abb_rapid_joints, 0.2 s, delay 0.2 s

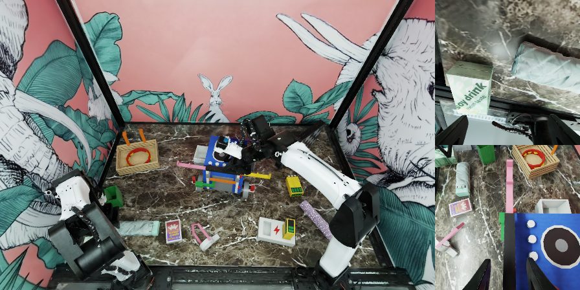R joints 36 102 96 -49 -31 -37, 323 23 231, 10 70 -71, 99 -15 -1, 39. L joints 37 84 60 -76 -6 22, 141 447 100, -22 -4 -98, 30 -95 -3, 87. Camera -122 55 888, 63 0 -77, 0 -100 1
T_ROB_R: MoveAbsJ [35.6,102.0,95.7,-49.2,-31.0,-37.3], vmax, fine, tool0;
T_ROB_R: g_MoveTo 39.2;
T_ROB_L: MoveAbsJ [37.1,84.3,60.1,-76.0,-6.0,22.3], vmax, fine, tool0;
T_ROB_L: g_MoveTo 87.3;

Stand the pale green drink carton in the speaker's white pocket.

T_ROB_R: g_MoveTo 40.1;
T_ROB_L: MoveAbsJ [41.9,80.1,57.1,-70.9,-12.9,35.6], vmax, fine, tool0;
T_ROB_L: g_MoveTo 87.7;
